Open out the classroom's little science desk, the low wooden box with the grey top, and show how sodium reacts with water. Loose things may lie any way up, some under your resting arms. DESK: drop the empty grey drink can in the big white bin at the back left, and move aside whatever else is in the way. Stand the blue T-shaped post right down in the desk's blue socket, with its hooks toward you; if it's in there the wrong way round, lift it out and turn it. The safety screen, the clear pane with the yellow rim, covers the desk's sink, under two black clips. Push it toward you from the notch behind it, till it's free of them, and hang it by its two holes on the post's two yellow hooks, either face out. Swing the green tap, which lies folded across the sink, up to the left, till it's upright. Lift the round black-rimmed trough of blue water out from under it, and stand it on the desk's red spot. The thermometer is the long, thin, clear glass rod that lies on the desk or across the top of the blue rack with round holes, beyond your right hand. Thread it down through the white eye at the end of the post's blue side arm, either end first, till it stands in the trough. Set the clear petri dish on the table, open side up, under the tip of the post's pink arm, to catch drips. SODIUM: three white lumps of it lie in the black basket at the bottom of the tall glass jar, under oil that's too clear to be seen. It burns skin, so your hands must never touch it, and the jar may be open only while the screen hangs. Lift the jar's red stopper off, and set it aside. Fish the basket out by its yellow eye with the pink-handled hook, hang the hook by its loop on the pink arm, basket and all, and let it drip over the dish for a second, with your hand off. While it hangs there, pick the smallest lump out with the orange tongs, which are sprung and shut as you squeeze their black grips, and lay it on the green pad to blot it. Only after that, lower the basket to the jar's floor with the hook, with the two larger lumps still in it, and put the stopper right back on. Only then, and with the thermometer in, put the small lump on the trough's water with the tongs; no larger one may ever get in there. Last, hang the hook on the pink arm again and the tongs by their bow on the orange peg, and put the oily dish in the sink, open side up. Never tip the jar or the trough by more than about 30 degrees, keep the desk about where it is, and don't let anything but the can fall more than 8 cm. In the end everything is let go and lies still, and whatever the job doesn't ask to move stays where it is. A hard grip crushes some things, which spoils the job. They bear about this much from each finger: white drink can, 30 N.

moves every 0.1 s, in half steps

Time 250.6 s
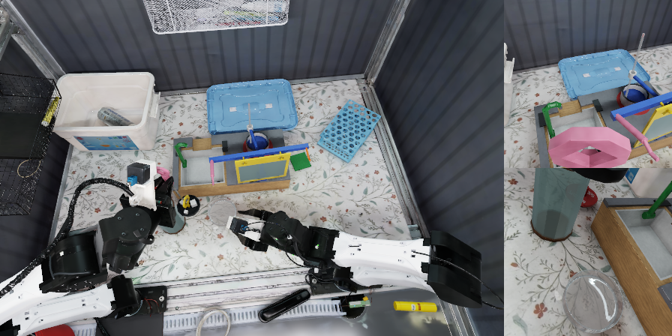C563 R484696310421546540528469591050 L449643318521532592598497479014

R545538466484440497500 L530576498504462498490
R526530456486442499500 L514568501504464500490
R533530463488446501500 L510568499504466502490
R544534473488450503500 L508564497504468502490
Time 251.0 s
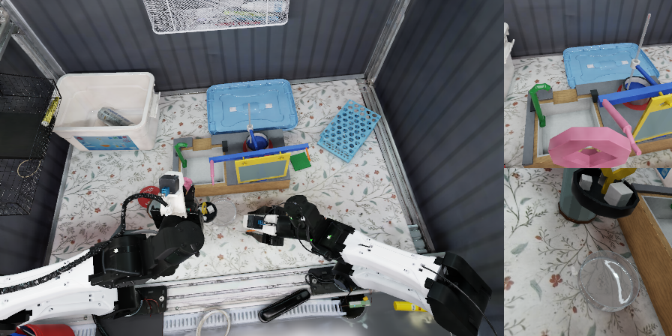C563 R491700310415548522510475596050 L458654317510533594600496491014

R559540487486458503500 L510568497503470508490
R559542489486458505500 L508562499501474512490
R538532477488462505500 L492534501503478508490
R536536477484466505500 L490520505505480506490
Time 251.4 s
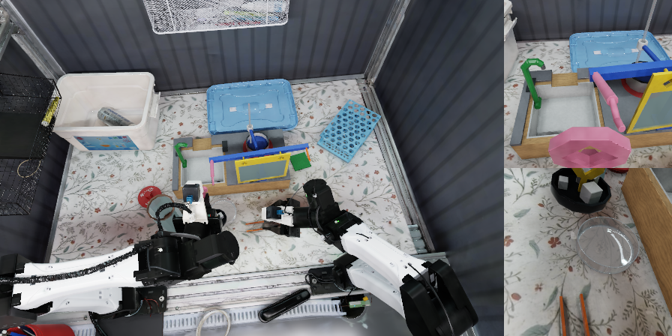C563 R501707314414551510502483598050 L464664317501536593600497500014

R535530485486470505500 L492518505507478509490
R540526499486478505500 L499528510507478513490
R534522501488480505500 L503536512507478517490
R525516490489478507500 L501530514507480519490
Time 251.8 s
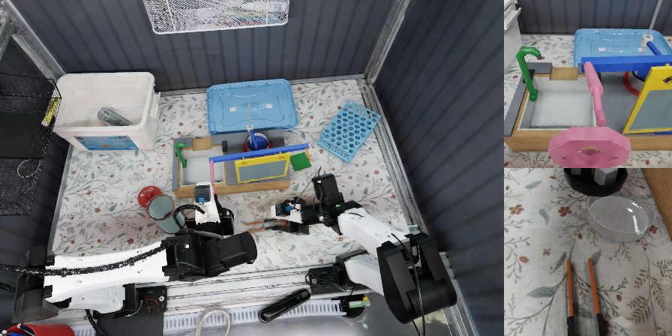C563 R508714316416554502496491600050 L469669319494536593600497508014

R519508487491480509500 L499518516507482519490
R513504487491484509500 L495510516507486519490
R507498485491486509500 L485504511507490519490
R505496488489490511500 L475500508506492521490
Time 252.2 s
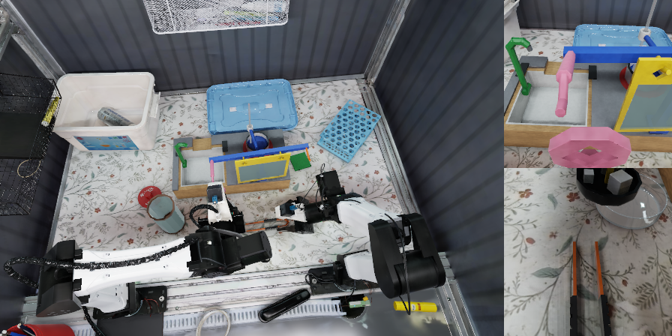C563 R511717316416554496490492599050 L473672320490537593599496512014

R504496494489494511500 L469496506508492521490
R506496498487496511500 L469496506508492521490
R504496498487498509500 L469496506506494521490
R504496500485498509500 L469496506506494523490
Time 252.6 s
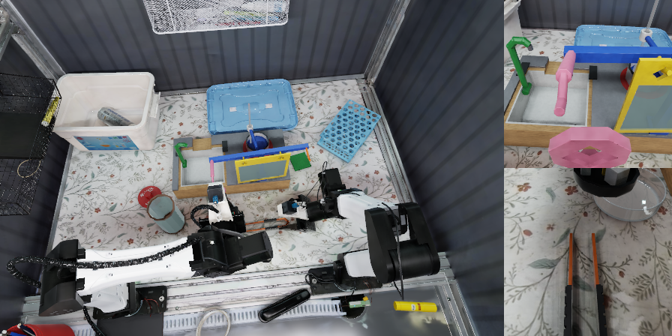C563 R513718317416554495490494599050 L473672320489536593599496513014

R504496498485498509500 L469494506506496523490
R500494494487498509500 L472496504506496521490
R499490490489498511500 L478498502505498516490
R497488488489498511500 L484502501501498512490
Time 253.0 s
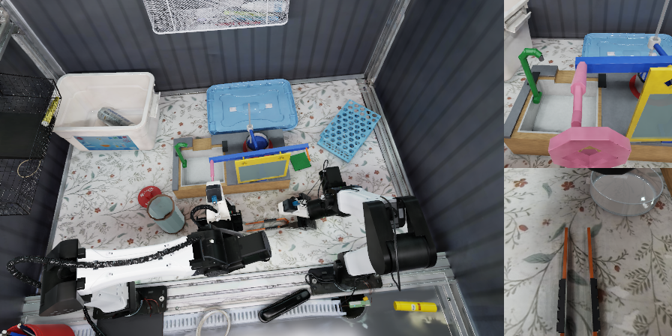C563 R513719319416555494490495599050 L471671321485532594599501515014

R495488488489498511500 L490506499499500508490
R495488488487498511500 L494508498
R495488488487500511500 L498508498
R497490490489500509500 L500506498
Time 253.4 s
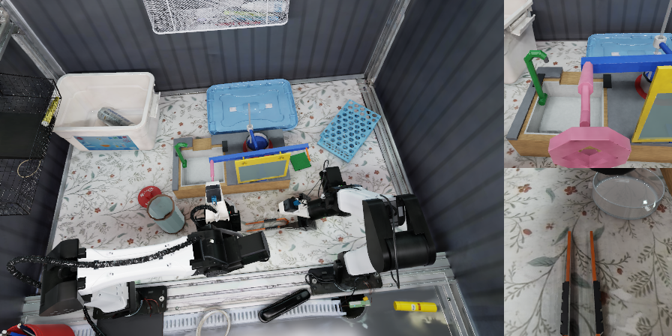C563 R513718318415552493490497599050 L470671321484532593599504515014

R497492492493500507500
R498496496
hold
hold
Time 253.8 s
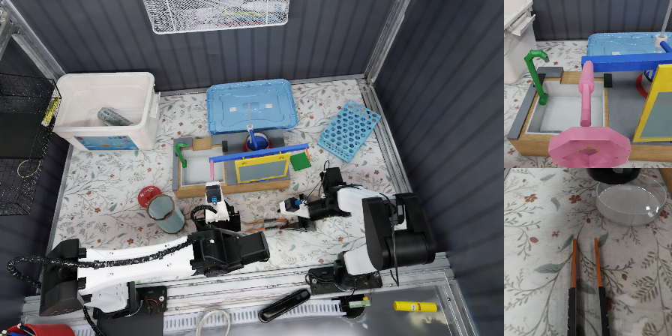C563 R513717317414550491489500599050 L470672321484532593599504515014

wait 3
L500502502500498498490
L498502506
L495502508498496498490
L495504510
L497504508
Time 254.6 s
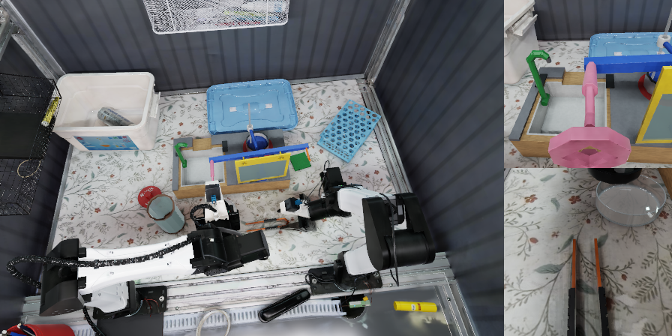C563 R513717317414550491489500599050 L469672322483532593599505516014

L500502506
L502502504
L502502504
L502504502
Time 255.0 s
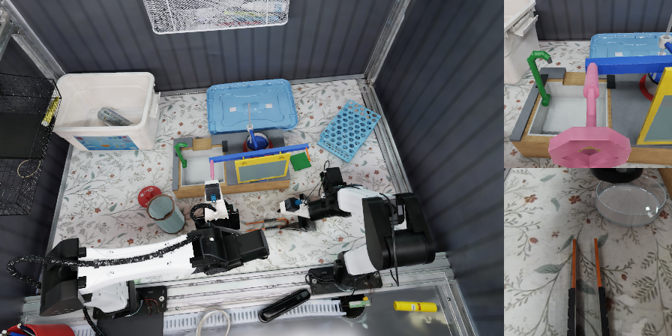C563 R513717317414550491490500599050 L469672322483532593598505517014

L502504502
L503502508
L507502515
L507502517
L505504516
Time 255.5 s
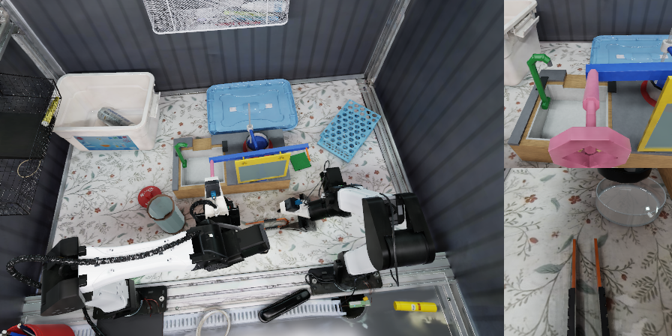C563 R513717317414550491490500599050 L469672324482532593598504518014

L505504516
L503506514
L501506514
L497506512
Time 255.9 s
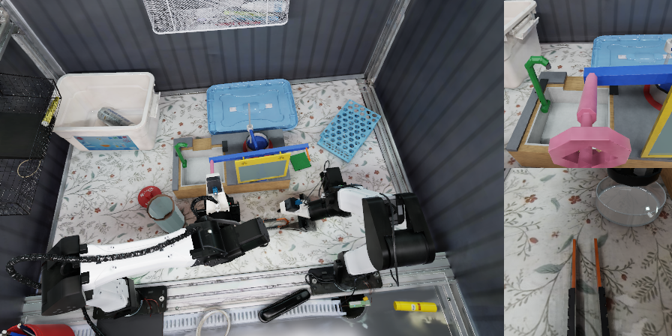C563 R513717317414550491490500599050 L468673327481531593598507518014

L497502508498502494490
L500494502501502492490
L502486498501502490490
L502488498501502492490
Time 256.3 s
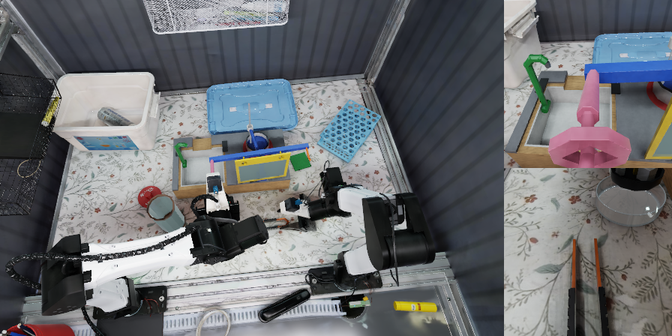C563 R513717317414550491490500599050 L468675328480532593598507518014

L500488498501502492490
L500488498501502492490
L500490498499502492490
L500494498
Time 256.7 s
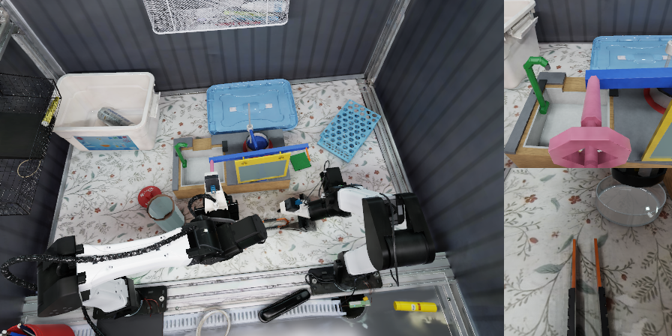C563 R513717317414550491490500599050 L468673328482532593598504518014

hold
hold
hold
hold
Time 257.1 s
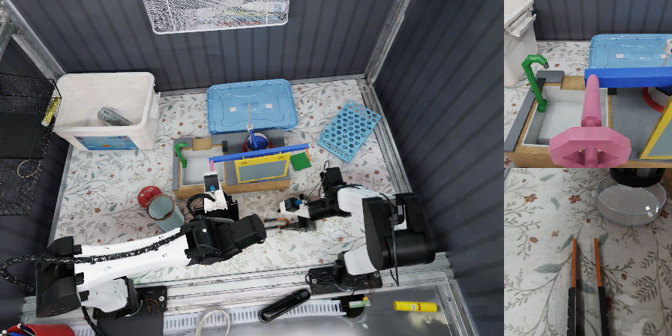C563 R513717317414550491490500599050 L468673327483533593598504517014

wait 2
L502504500
L506508500502502498490
L504514500
L500518498500502502490
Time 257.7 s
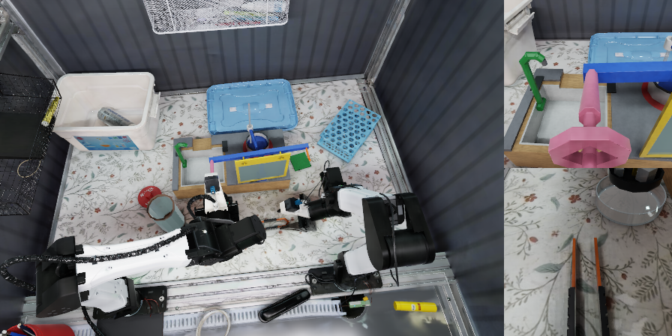C563 R513717317414550491490500599050 L468675327483533593599504517014

L500512498
L502506498
L502506498
L502506498
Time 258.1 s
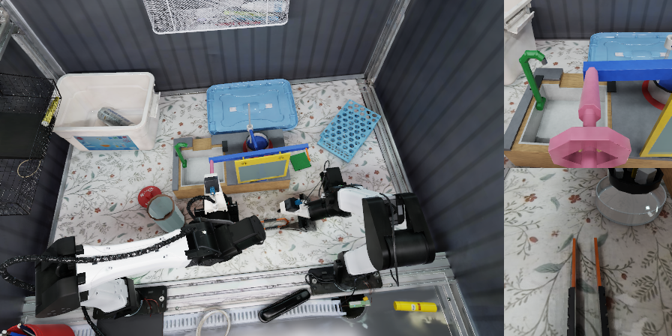C563 R513717317414550491490500599050 L468675327483532593599503517014

L502506498
L502506498
L500506498
L500506500
L500506500
L502504500500500502523
L502504498500500502523
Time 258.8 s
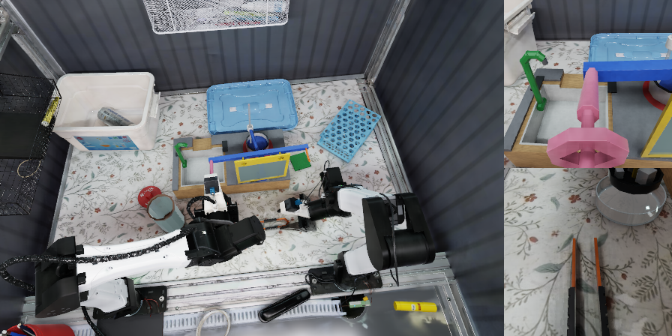C563 R513717317414550491490500599050 L468675327483532593599503517026

L502504500498500500519
L500504500
hold
hold
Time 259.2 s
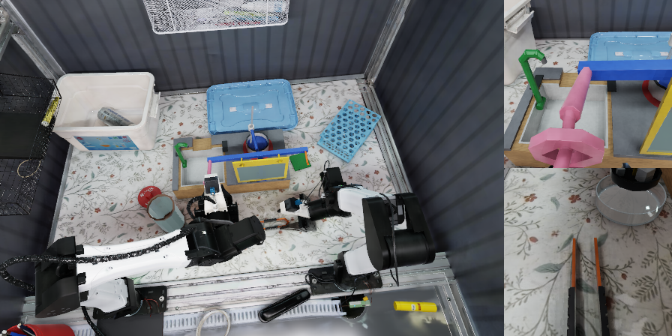C563 R513717317414550491490500599050 L468676327483532593599503517036

hold
hold
hold
hold
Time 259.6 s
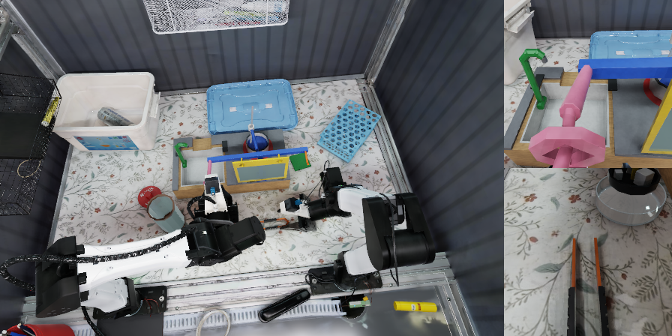C563 R513717317414550491490500599050 L468676327483533593599504517036

hold
hold
hold
hold
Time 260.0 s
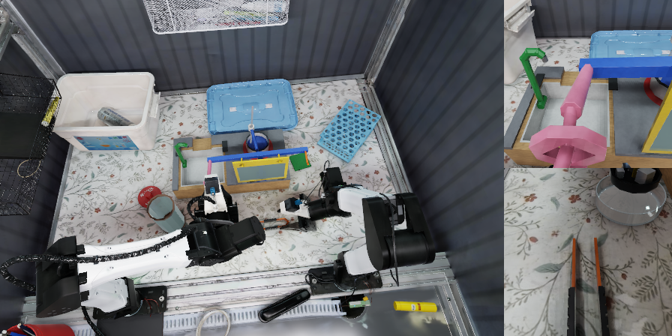C563 R513717317414550491490500599050 L468676327483533593598504517036

hold
hold
hold
hold
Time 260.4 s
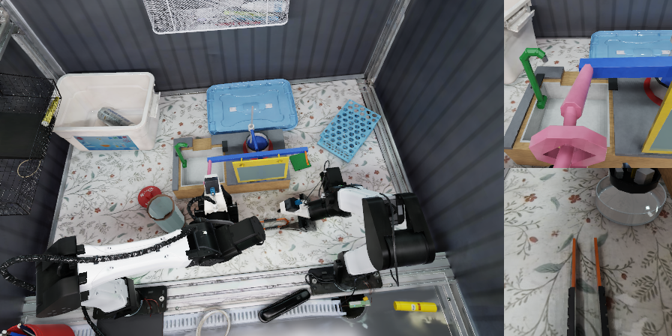C563 R513717317414550491490500599050 L468676327483533593598504517036

hold
hold
hold
hold
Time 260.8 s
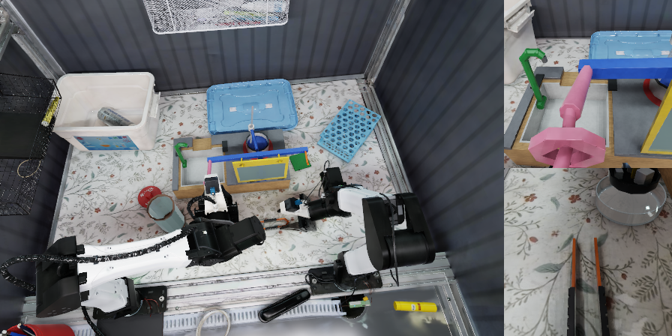C563 R513717317414550491490500599050 L468676327483533593598504517036

hold
hold
hold
hold
hold
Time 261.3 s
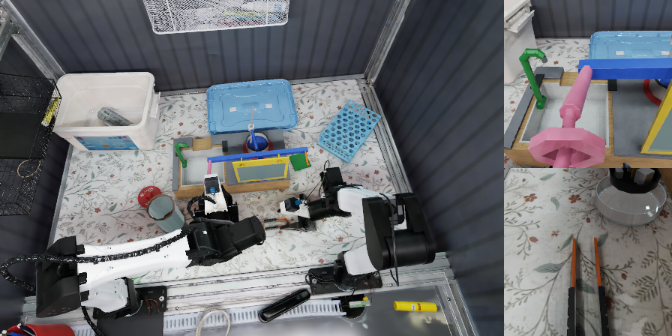C563 R513717317414550491490500599050 L468676327483533593599504517036

hold
hold
hold
hold
hold
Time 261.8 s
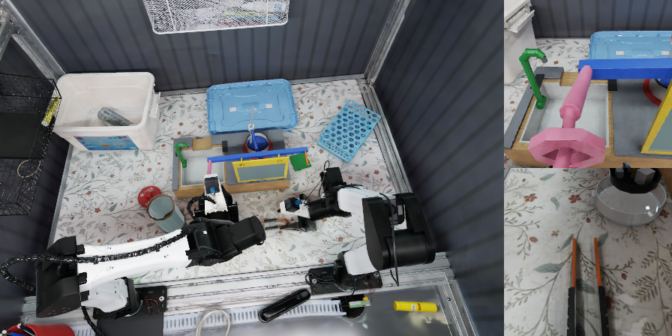C563 R513717317414550491490500599050 L468676327483533593599504517036

hold
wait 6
R488504505502500500500 L495498490500498502500
R475510510504498500500 L490496479
R469514508 L488494471500496504500
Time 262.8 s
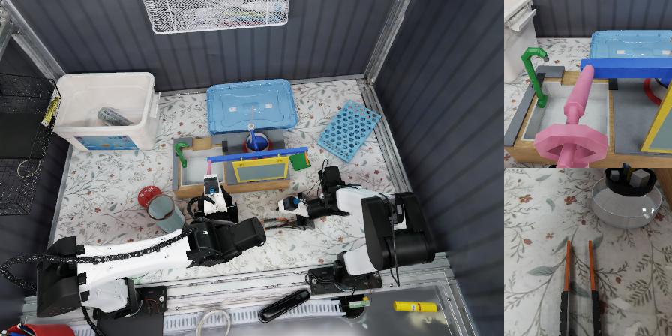C563 R511717319414550492489498599050 L468675326483533593598503517036

R468520497500496500500 L491494465502496506500
R474520494 L489490463502496506500
R479520492 L483486461504494506500
R481518492 L487482457501498508500
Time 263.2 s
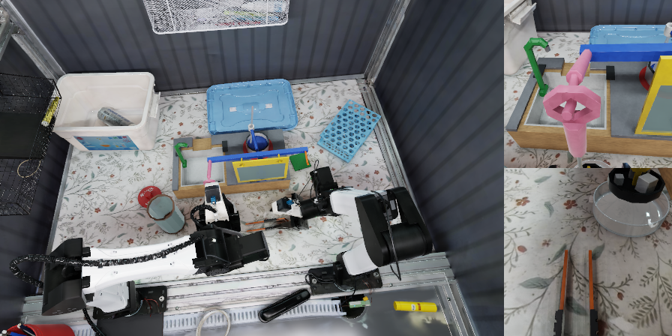C563 R507719318414549490487497599050 L469674320483535592598503517036

R481518492 L496480454501500508500
R480518494 L485480467493508509500
R482516495 L469484481487516509500
R482516497 L446482498481518507500
